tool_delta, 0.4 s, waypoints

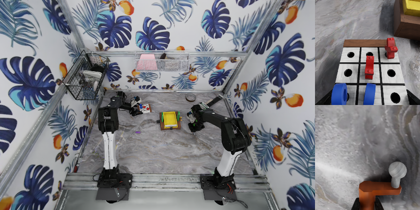R 270 889 476, -6 99 9, 94 3 33, 17. L -136 858 650, 83 53 16, 23 -7 -97, 79. Camera 907, 0 78 63, 100 0 0

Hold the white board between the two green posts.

R495503500499498501516 L532499483502504505487
